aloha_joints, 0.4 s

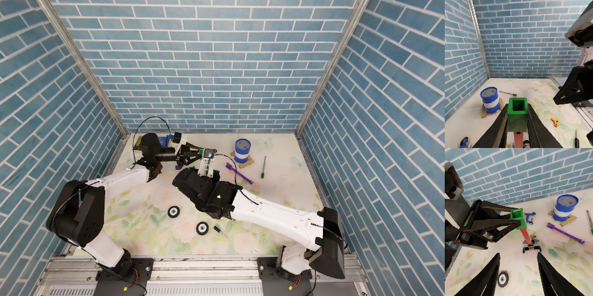R joints 65 89 80 -35 46 51, 281 11 270, 86 15 -49, 3 -97 -26, 58. L joints -18 101 62 39 68 1, 360 20 273, 6 -100 0, -100 -6 -1, 26. Camera -53 -58 801, 64 -1 -77, -1 -100 1
[-0.316, 1.755, 1.084, 0.674, 1.193, 0.009, 0.29, 1.141, 1.555, 1.402, -0.613, 0.801, 0.897, 0.64]

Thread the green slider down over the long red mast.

[-0.318, 1.777, 1.064, 0.700, 1.196, 0.009, 0.26, 1.141, 1.555, 1.402, -0.613, 0.801, 0.897, 0.64]
